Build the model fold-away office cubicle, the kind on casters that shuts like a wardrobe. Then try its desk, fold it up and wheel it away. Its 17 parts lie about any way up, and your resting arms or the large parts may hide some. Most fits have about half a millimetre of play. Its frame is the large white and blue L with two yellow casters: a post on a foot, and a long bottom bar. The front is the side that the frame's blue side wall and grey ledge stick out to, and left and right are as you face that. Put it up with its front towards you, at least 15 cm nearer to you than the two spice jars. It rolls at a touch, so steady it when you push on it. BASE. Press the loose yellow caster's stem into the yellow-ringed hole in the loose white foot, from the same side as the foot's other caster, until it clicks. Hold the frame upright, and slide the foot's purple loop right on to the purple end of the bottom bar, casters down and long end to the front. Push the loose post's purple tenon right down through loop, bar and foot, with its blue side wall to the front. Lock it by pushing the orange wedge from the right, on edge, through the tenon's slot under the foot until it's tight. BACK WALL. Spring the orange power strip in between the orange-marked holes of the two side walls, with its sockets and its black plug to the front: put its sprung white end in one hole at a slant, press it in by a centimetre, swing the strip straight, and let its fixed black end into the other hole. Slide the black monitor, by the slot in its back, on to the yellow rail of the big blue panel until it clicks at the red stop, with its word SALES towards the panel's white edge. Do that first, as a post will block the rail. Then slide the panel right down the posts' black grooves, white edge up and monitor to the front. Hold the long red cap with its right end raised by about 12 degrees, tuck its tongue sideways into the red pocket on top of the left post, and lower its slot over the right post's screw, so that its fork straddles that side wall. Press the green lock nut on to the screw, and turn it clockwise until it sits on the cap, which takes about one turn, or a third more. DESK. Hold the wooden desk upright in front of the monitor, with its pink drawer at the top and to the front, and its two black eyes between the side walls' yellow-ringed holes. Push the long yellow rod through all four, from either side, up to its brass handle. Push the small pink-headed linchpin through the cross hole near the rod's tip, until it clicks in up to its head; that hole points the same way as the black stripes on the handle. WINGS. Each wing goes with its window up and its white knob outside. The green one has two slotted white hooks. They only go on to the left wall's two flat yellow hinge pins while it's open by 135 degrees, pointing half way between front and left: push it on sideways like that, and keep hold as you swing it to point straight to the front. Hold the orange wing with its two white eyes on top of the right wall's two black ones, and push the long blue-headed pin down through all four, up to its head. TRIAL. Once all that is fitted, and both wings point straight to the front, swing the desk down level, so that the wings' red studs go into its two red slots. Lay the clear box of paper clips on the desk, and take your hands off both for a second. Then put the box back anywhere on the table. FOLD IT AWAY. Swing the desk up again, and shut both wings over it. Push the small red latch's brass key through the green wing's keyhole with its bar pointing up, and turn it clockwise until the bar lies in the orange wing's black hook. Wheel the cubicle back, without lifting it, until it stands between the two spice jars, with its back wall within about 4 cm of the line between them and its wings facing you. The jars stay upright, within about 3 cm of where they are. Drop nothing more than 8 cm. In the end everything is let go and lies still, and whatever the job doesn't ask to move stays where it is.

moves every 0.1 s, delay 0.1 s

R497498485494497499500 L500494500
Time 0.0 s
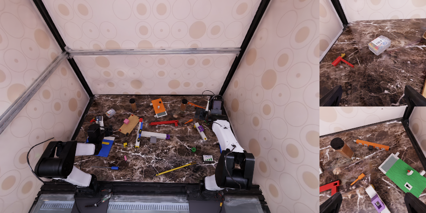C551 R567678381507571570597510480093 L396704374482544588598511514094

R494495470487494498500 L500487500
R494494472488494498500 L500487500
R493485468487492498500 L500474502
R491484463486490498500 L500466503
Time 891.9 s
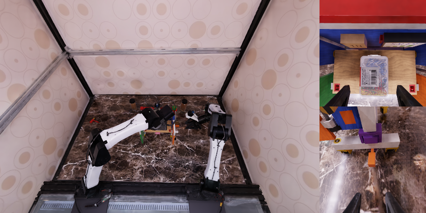C551 R542715380418557495501511599035 L491679360500586551600501498071

hold
hold
hold
hold
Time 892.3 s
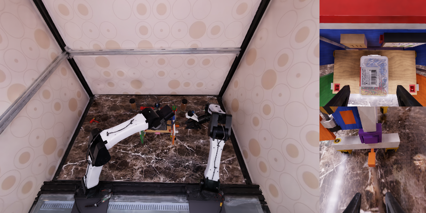C551 R542715380418557495501511599035 L491679360500586551600501498071

hold
hold
hold
hold
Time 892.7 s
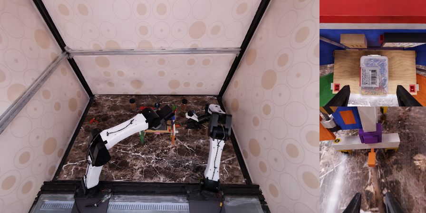C551 R542715380418557495501511599035 L491679360500586551600501498071

hold
hold
hold
hold
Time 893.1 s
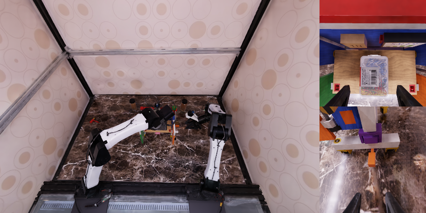C551 R542715380418557495501511599035 L491679360500586551600501498071

L501507503
L501513506
L501513506
L502513508
L503512508
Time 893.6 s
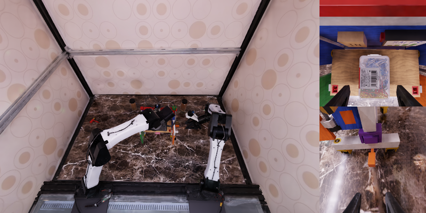C551 R542715380418557495501511599035 L491682360500586550600501498071

L503512509
L502513509
L501512509
L500511509
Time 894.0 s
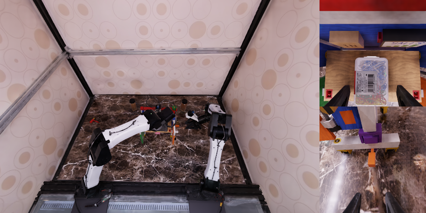C551 R542715380418557495501511599035 L492684361500586551600501497071

L499510509
L499510509
L499509508
L499507506
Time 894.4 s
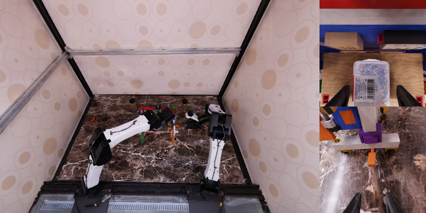C551 R542715380418557495501511599035 L492686362500586551600501498071

L499506505
L499505505
L499505505
L499504505
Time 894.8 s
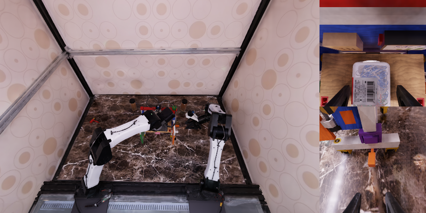C551 R542715380418557495501511599035 L492686362500586551600501498071

L500504504
L500503502
L502501500
hold
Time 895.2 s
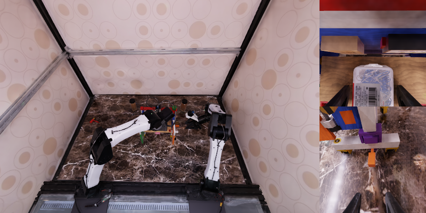C551 R542715380418557495501511599035 L492688363500586551600502498071

L501499499499500499460
L501499500499500500460
L500499500500500500460
L501499500500500500460
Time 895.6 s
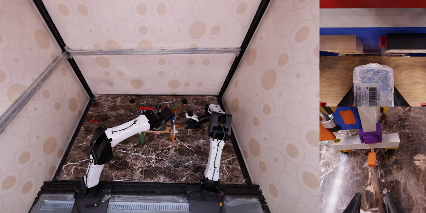C551 R542715380418557495501511599035 L492688363500586550600501497049

L500499500500500500460
L500499500500500500460
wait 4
L500493500
L500487500
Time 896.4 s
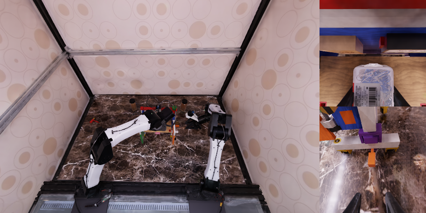C551 R542714380418557495501511599035 L492688363500587550600501497049

L500482500
L499478499
L497485499
L497493498
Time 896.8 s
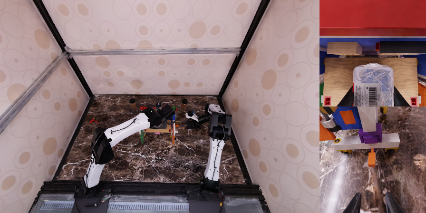C551 R542714380418557495501511599035 L493681364502586551600500497049

L496499498
L497500499
L498498499
L499497500
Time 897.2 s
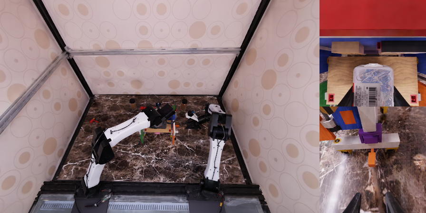C551 R542714380418557495501511599035 L493682363500587550600501497049

L499497500
L499497500
L499497500
L500497500
L500497500
L499497501
L500498500
L500498500
L500498501
L499498501
L499498501
L500498500
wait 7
R502496499500500500511 L500485493
R505491499500500500511 L500472485
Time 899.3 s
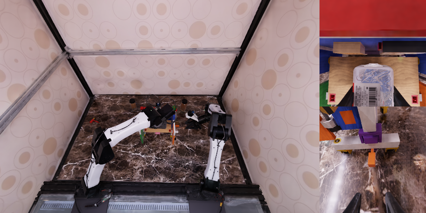C551 R542714380418557495501511599039 L492682363500587550600502497049

R505488499500500500507 L500465482
R506482495504500497500 L490462482500497499490
R507478490508501495500 L476464485498494500490
R508476486510501493500 L467467489498492502490
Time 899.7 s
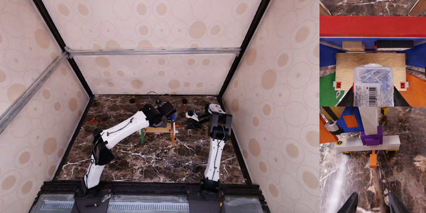C551 R542711378418557495501510599046 L492671359501586551600500498049

R509476483515502490500 L460471495498489502490
R509479481519502487500 L453477502498487502490
R508488484515502489500 L459487503498489502490
R508488488517503488500 L459490504498488502490
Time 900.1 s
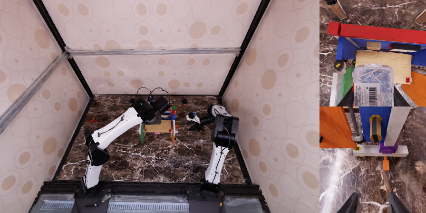C551 R542702369423564504502496600046 L481662360496586551600499509049

R509490488518503487500 L459493503498488502490
R508493486515503488500 L462498503497489503490
R509489490517504488500 L458499503497488503490
R509489491517504488500 L456498503498488502490
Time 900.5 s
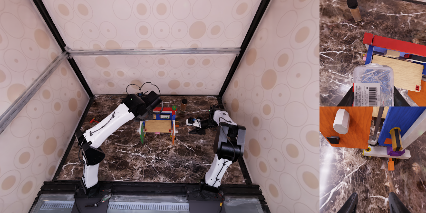C551 R543697363430569516502480598046 L470659362491586550598499520049

R508492486516504489500 L453498501498487502490
R508489487516504489500 L451496500498486502490
R507489488517505488500 L451496499498486502490
R507489487516505488500 L451498498498486502490
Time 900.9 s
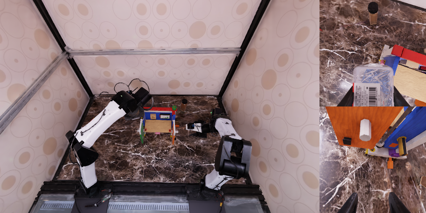C551 R543692355437572528502465594046 L456656363484586548594499534049

R507493494512505491500 L465502497497490502490
R505494494511506492500 L465502495498489502490
R503496492511508493500 L463502493497488502490
R500494485512510493500 L454502492497486502490
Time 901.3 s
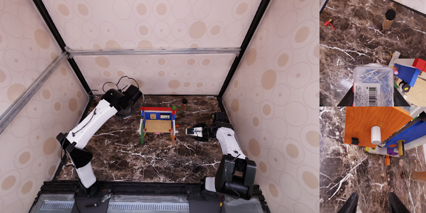C551 R544690349444573539504455589046 L444655363479586546590499544049

R499491491511508494500 L461500493498488501490
R497492496509511497500 L462501489498488502490
R495498497505514500500 L462503487497488502490
R492501493504517502500 L456505486497486502490
